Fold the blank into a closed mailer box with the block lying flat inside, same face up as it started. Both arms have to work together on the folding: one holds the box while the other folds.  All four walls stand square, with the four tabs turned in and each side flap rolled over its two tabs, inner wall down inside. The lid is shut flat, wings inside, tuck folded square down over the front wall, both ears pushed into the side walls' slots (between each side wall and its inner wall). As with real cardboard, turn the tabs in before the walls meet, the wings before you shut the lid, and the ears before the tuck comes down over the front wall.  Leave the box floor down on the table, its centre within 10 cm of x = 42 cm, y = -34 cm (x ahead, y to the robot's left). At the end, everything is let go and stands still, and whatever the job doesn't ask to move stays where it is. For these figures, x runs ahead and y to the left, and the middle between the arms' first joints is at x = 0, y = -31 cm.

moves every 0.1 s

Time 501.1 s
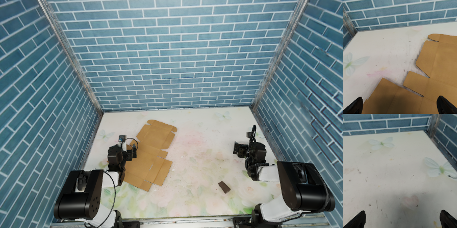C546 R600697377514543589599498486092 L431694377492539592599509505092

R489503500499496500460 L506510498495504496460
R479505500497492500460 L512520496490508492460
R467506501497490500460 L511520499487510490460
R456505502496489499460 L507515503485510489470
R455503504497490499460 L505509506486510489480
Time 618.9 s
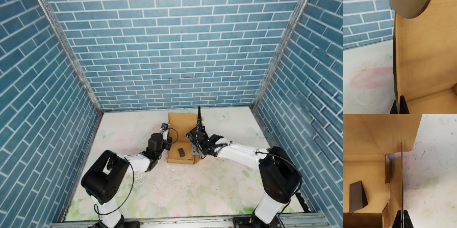C546 R534693368504585553600500491002 L493685389532535588594500466002

R490500500497502484498
R492501500498502490498
R498503500498502493514
R500504499498502495507
R501504499499502495500
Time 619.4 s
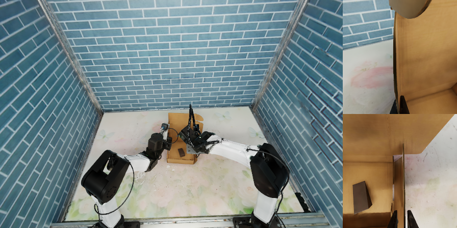C546 R531692369510584553599493492011 L493686389532535588594500466002

R503506498498502495500
R503506499498502495500
R503506499498502495500
R503505498498502496500
R503504498499501497500
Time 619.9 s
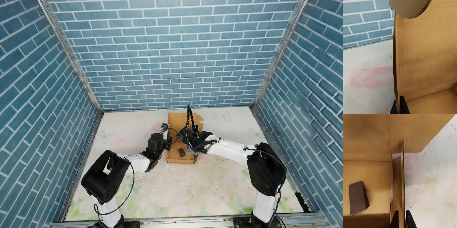C546 R531693369513585552599490491008 L493686389532535588594500466002

R502501499
hold
hold
hold
R500495500500500502500
R501491499
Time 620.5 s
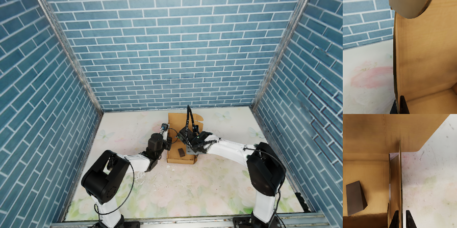C546 R532693368515585551599488490008 L493686388532535588594500466002

R495482502501500510500
R489473506502500517500
R493469507503500524500
R498465508505499530500
R506474508505499532500
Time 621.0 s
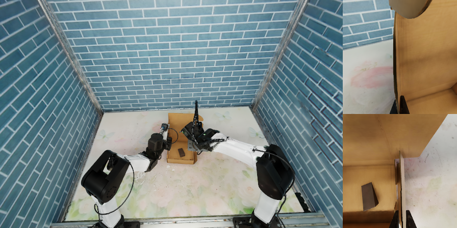C546 R532687370501585552599506488008 L493686388532535588594499466002

R509489504504498530500
R502503501503496528510
R495510500504494527510
R488507501505494525524
R484502504507495524519
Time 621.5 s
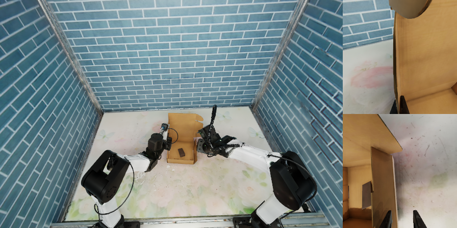C546 R537694368481584551594530486030 L493686388532535588594499466002

R482499506508496519528
R484501506508496515519
R483503507507497511510
R482508507506497509500
R482513504504497507488
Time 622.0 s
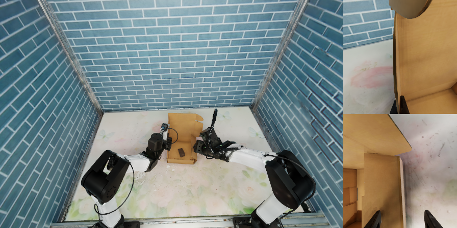C546 R534698370472579555590541488051 L493686388532535588594499466002

R483517499502497505488
R486514496502498500491
R489509498503499496500
R494507499504500490500
R497505500504500485500
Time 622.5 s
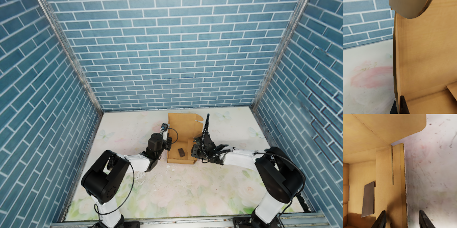C546 R530704368476580555593535489040 L493686388532535588594499466002

R494499502504501481500
R492496503503500478500
R493496503502500477500
R497499502502501477500
R500501503502501481500
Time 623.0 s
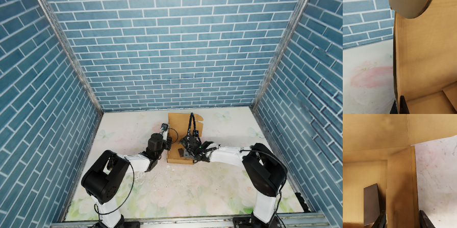C546 R524703370497582558599511490040 L493686388532535588594499466002

R500502504503501486500
R504504504503500491500
R507505503503500495500
R507505502503500497500
R507507499
